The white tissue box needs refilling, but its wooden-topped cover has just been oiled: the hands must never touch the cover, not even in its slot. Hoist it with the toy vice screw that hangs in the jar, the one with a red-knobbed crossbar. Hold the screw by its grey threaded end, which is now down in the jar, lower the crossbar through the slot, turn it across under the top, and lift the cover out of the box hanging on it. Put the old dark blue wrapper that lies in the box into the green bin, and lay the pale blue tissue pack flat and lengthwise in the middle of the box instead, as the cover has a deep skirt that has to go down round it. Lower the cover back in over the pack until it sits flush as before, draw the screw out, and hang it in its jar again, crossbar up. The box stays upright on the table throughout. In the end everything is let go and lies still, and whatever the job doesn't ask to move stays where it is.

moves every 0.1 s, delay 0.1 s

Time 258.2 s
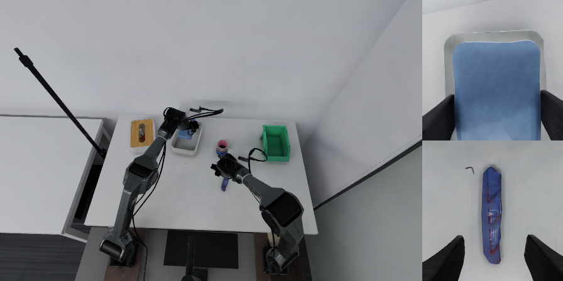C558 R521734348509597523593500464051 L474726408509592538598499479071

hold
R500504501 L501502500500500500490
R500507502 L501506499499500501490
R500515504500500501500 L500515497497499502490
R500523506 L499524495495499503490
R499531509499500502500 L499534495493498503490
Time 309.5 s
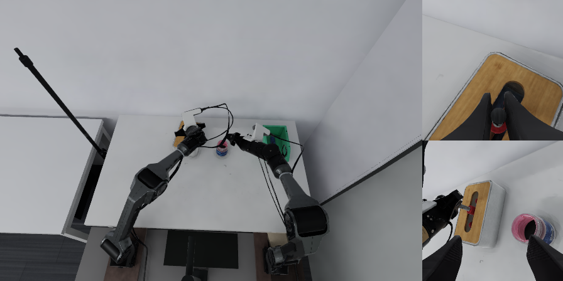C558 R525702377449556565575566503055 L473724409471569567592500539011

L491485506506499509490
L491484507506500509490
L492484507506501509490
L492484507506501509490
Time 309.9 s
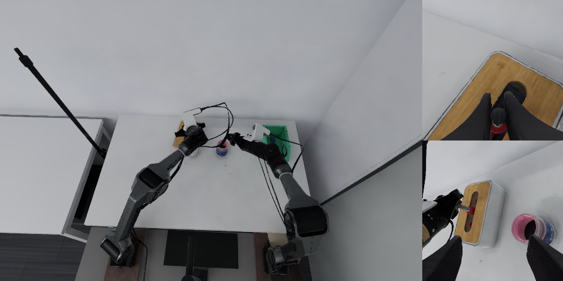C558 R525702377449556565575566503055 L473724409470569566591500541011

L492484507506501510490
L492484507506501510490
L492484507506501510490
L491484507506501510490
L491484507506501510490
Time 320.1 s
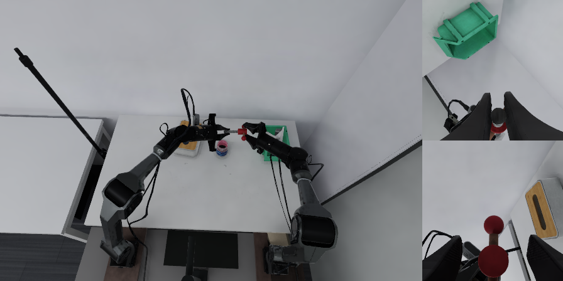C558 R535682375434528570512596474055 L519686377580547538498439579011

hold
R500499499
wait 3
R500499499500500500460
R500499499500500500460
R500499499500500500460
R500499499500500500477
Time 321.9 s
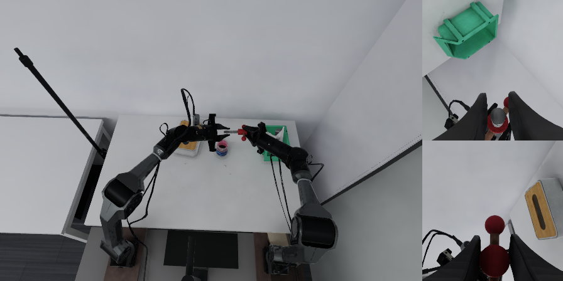C558 R535682375435528570513596474023 L519686377580547538498439579028

L500500501500500500507
hold
hold
hold
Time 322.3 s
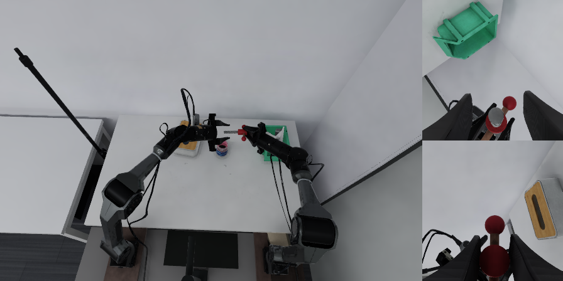C558 R535682375435528570513596474023 L519685377580546538498439579044

L497500498
L494499496
L485495491499500501500
L478492486
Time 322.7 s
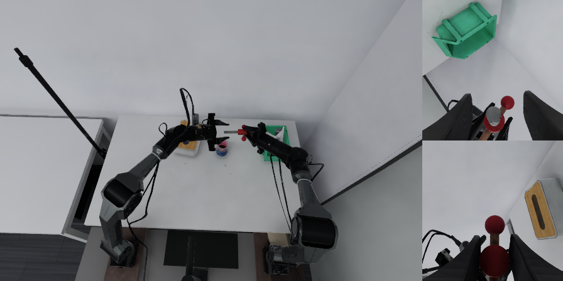C558 R535682375435528570513596474023 L517685377580546539497439579044

R499501500 L467490489499499502500
R498501500500499499490 L459491494498498502500
R494506501501497494490 L450496508498494502500
R490510501501494489490 L445501519498491502500
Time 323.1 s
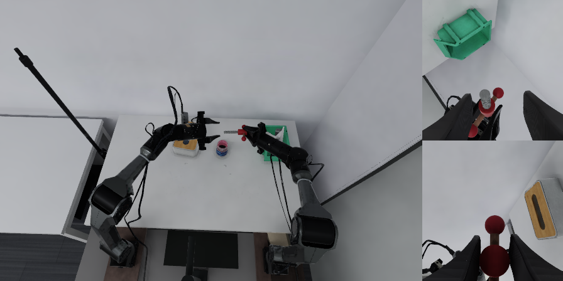C558 R535682375435528570513596474023 L507680376578546542494439579044

R485518502502490481490 L441505528498488501500
R482525504502488474490 L438507532498486501500
R482530507504486469490 L436508532498485500500
R484531510506487467490 L434508530498485500500
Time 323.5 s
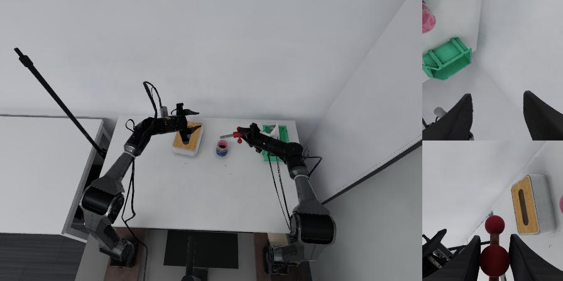C558 R528687374432542560539590481023 L483678389569547555481438576044

R489529514508488466490 L432507527498485500500
R492526518510489465490 L431507525498485500500
R495520522513490465490 L430507521498485500500
R497516526516491466490 L429507519498485500500
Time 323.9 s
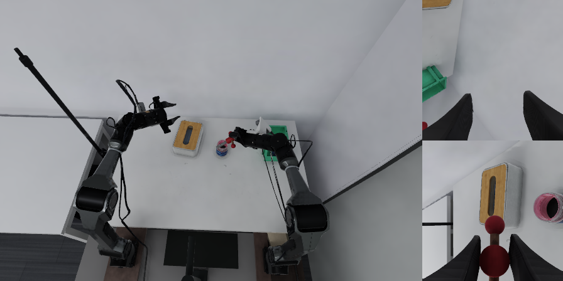C558 R523696375440562550570571496023 L460678399557546568466438571044

R498509530519491467490 L428508515497484500500
R498503534522492467490 L428508512497485499500
R496495537525492468490 L436508508497486499500
R495489540527492469490 L442509506498488500500
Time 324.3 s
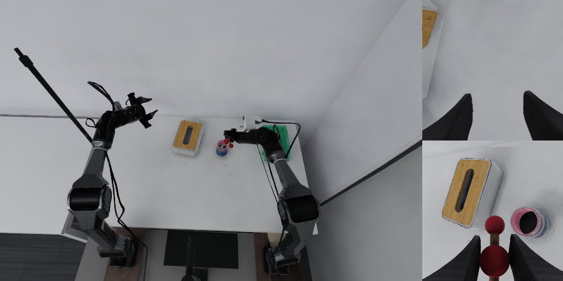C558 R520701380453573549587546514023 L438678404545546576455438564044

R493483540529492471490 L460509504498492499500
R492479540529492473490 L473509503498495500500
R492481535526493479490 L487510502497498499500
R492483531523494484490 L496510502
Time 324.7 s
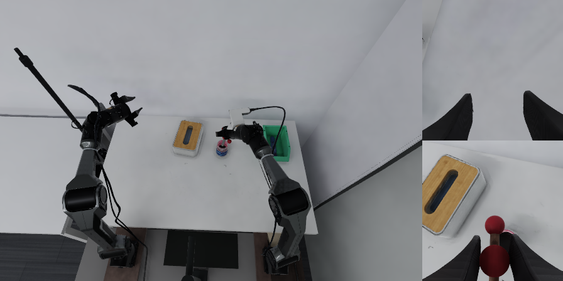C558 R518702387469577556594514531023 L423677405536546581448438559044

R495488524518497490490 L500510502
R496491519515499494490 L502511502497501499500
R498489517513500497490 L502512502497501499500
R498488516512499498490 L502512502497501499500
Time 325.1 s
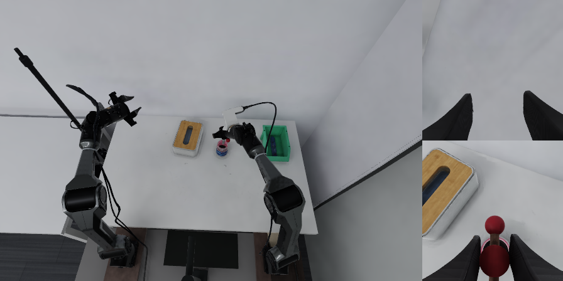C558 R516705389476578558594503535023 L423677406536546581448438558044

R499487516512499498490 L502512502497501499500
R499485516513499498490 L502512502497501499500
R499483515513499499490 L502512502497501499500
R499482515513499499490 L502510501497501499500
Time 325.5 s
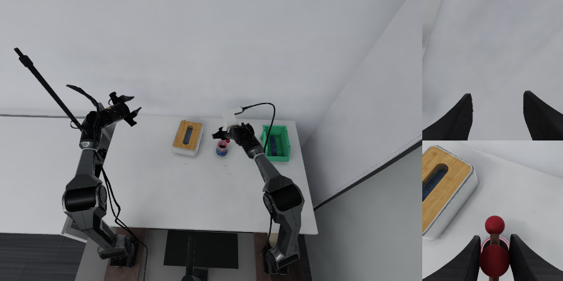C558 R516706389476578557594503535023 L423678406536546581448438558044

R499482516513499499490 L502509501
R499481516514499499490 L502508501
R499481516514498499490 L502508500
R499481516514498499490 L502508500
R499480516514498499490 L502508500
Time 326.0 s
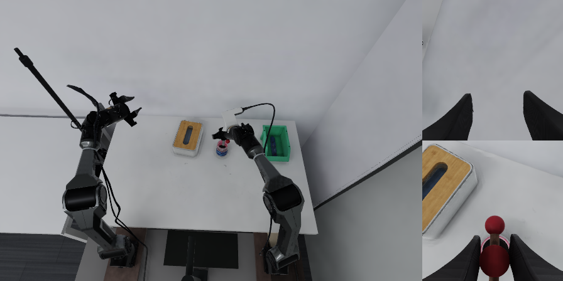C558 R516707389476578557594503535023 L423678406536546581448438559044

R499480516514498499490 L502508500
R499480516514498499490 L502508500
R499480516514498499490 L502508500
R499480516514499499490 L502508500
R499479516514499499490 L502507501
R498480514512499500490 L502506500
R498481513511499500490 L501503500
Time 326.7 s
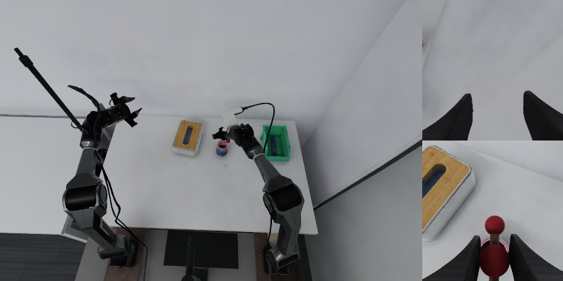C558 R517707390477578559594501535023 L423679406537547580448439560044

R498481513511499500490
R498481513511499500490
R498481513511499500490
R498481513511499500490
R497482512510499501490
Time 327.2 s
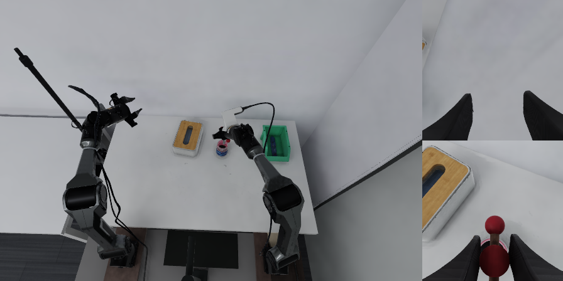C558 R517706390478577560593499536023 L423679406537547580448439560044

R497484509508499502490
R498487506506500502490
R498489505505500501490
R498490504504500501490
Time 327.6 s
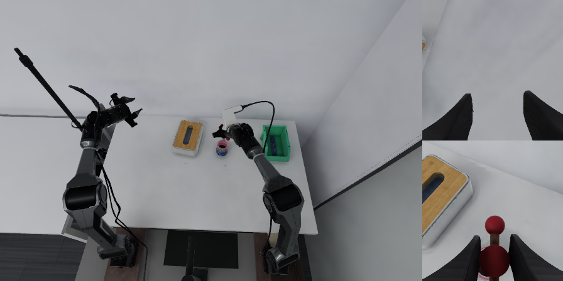C558 R517705392478574563593498536023 L423680406537548580448440560044

R498490504504500501490
R498490504504500502490
R499491504504500502490
R499491504504500502490
R499494503504500502490
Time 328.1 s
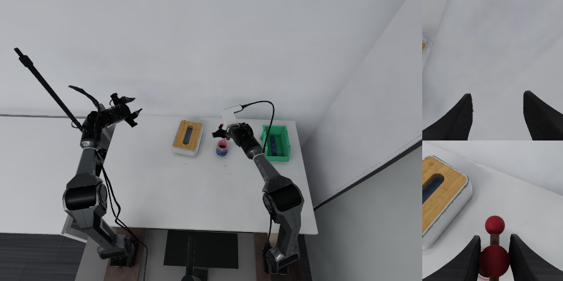C558 R517704392478574563593497536023 L423680406537548580448440560044

R498497502504500502490
R498507502503500503490
R498515501503501503490
R498523502503501503490
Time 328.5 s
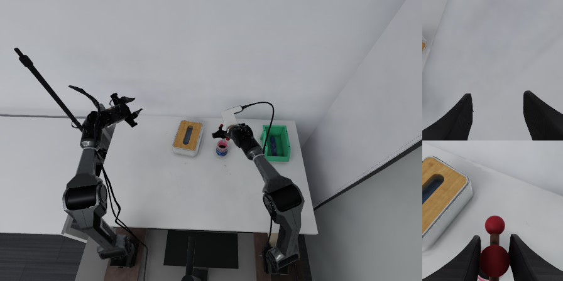C558 R517707392477573564593498536023 L423680406537548580448440560044

R497529502502501503490
R497531504503500502490
R497534504
R498532504
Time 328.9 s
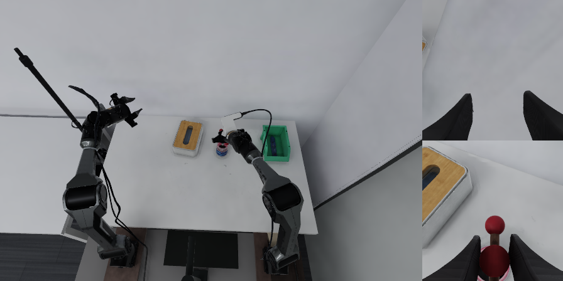C558 R516715392476572565594499535023 L423680406537548580448440560044

R498527504
R498521504
R498517503
R498513503
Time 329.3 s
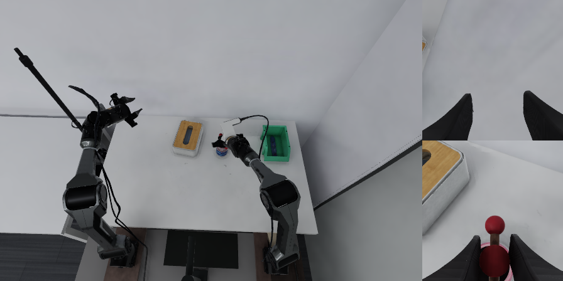C558 R516724392476572565594499535023 L423680406537548580448440560044

R498510502
R498506502
R498503502
R499502502
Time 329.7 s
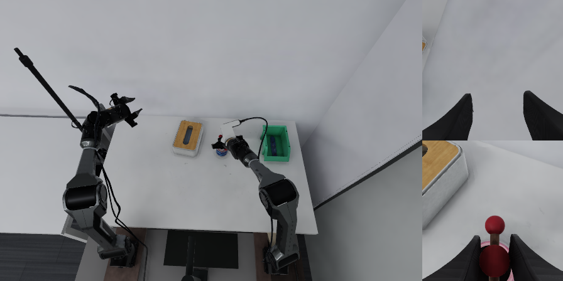C558 R516727392476572565594499535023 L423680406537548580448440560044

R499501502
R499501502501499500528
R499502502501499500528
R499502502501499500523
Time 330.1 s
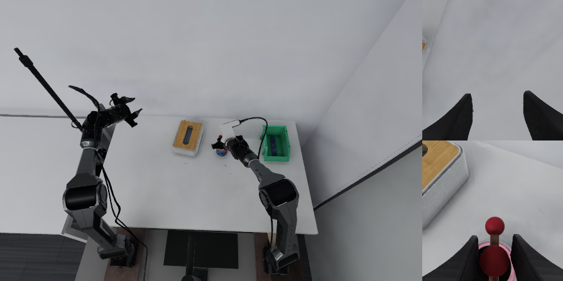C558 R516727392476572565594499535036 L423680406537548580448440560044

R499502502
R499501502
R499501502
R499501502
R499501502
R499501502
R499501502
R499501502
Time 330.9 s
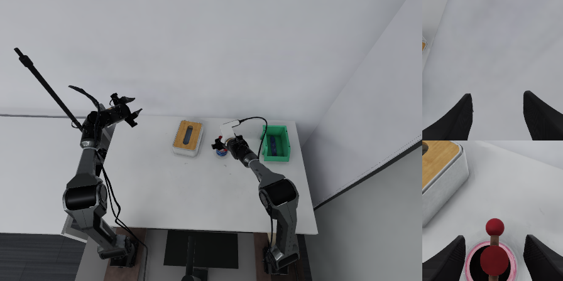C558 R516727392476572565593498536049 L423680406537548580448440560044

hold
hold
hold
hold
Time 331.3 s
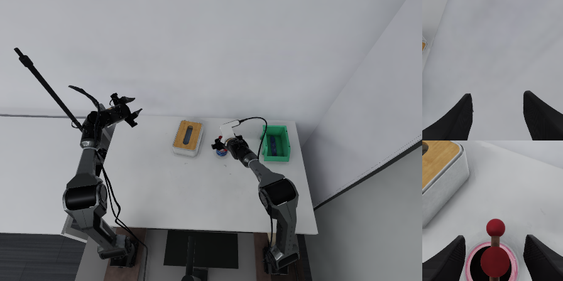C558 R516727392476572565593498536049 L423680406537548580448440560044

R501497499
R502495496
R504488490
R507481485
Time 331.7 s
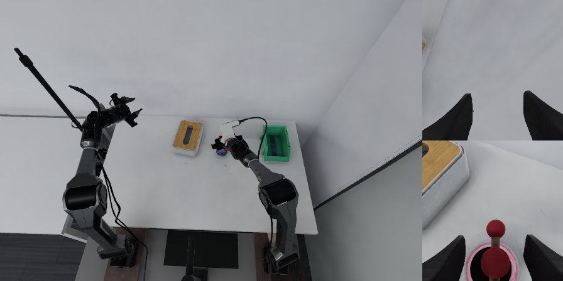C558 R516727392476572565593498536049 L423680406537548580448440560044

R509470478499500501500
R511465473
R513459468
R516455465497499500500
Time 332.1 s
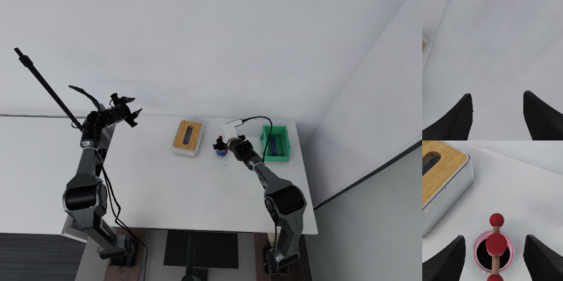C558 R518715385474571566593500536049 L423680406537548580448440560044

R516456465497499500500
R515460467496499500500
R513473474496500500500
R511483481496500500500
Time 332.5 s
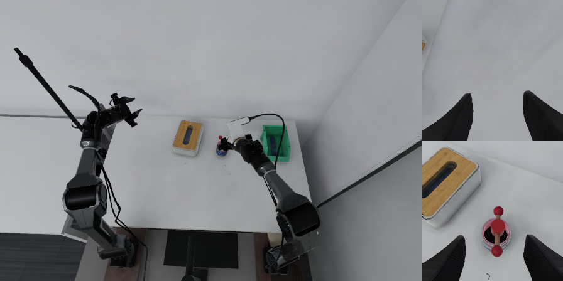C558 R521701376473571565593501538049 L423680406537548580448440560044

R507492490
R505498495
R503501498
R503502499
